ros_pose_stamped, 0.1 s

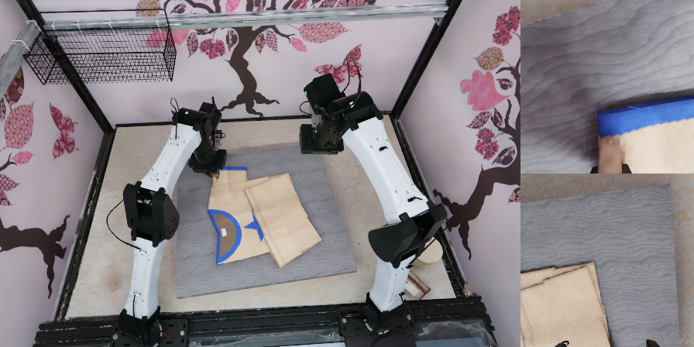R 387 -153 282, 36 12 -93, 1 -99 -13, 45. L 428 124 123, 0 -10 -99, -21 -97 10, 12. Camera -97 3 922, 54 -2 -84, -6 -100 -1
right_pose: {position: {x: 0.3866, y: -0.1535, z: 0.2818}, orientation: {x: -0.981, y: 0.006, z: -0.182, w: 0.064}}
right_gripper: {position: 0.0454}
left_pose: {position: {x: 0.4283, y: 0.1242, z: 0.1229}, orientation: {x: 0.993, y: -0.105, z: 0.006, w: 0.052}}
left_gripper: {position: 0.0115}

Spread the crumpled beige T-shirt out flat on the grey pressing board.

right_pose: {position: {x: 0.3866, y: -0.1535, z: 0.2818}, orientation: {x: -0.981, y: 0.006, z: -0.182, w: 0.063}}
left_pose: {position: {x: 0.4145, y: 0.0913, z: 0.1354}, orientation: {x: 0.992, y: -0.068, z: 0.013, w: 0.104}}
left_gripper: {position: 0.0000}
